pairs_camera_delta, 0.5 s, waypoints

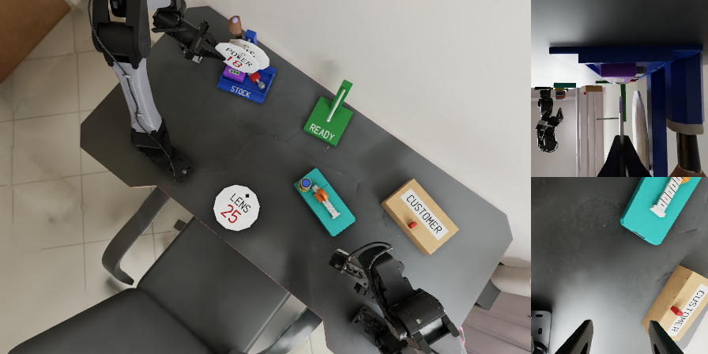R 250 210 787, 5 -11 99, 38 -92 -12, 50. L -125 -346 948, 82 42 38, 39 -91 16, 2. Camera 952, 0 -19 -98

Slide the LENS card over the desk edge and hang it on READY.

R: position x=-1 y=+0 z=+0 rotation rx=+0.1 ry=+0.0 rz=-0.3 grip=-1 | L: position x=+0 y=+0 z=+1 rotation rx=-0.4 ry=-0.3 rz=+0.1 grip=+14
